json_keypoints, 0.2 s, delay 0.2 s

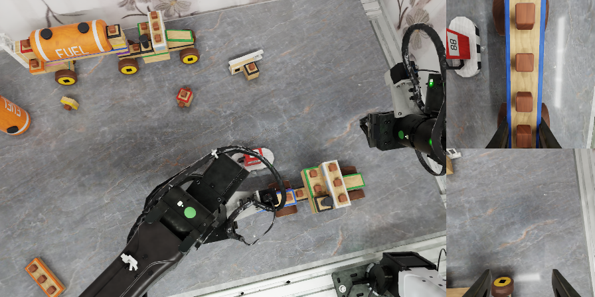R 310 -353 156, 50 -3 -86, -6 -100 0, 65. L 207 -8 106, 1 -28 -96, -100 1 -1, 31. Camera 162 7 759, 26 -6 -96, -22 -98 0
{"right": {"points": [250.2, -349.0, 259.3, 313.0, -310.6, 155.5, 307.8, -395.2, 155.7]}, "left": {"points": [206.4, 26.0, 221.2, 181.7, -7.7, 105.8, 232.9, -8.2, 106.4]}}

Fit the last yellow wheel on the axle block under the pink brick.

{"right": {"points": [250.1, -349.0, 259.4, 313.0, -310.4, 155.6, 307.8, -395.4, 155.8]}, "left": {"points": [213.2, 25.0, 219.9, 204.8, -11.8, 105.5, 224.8, -12.1, 105.9]}}
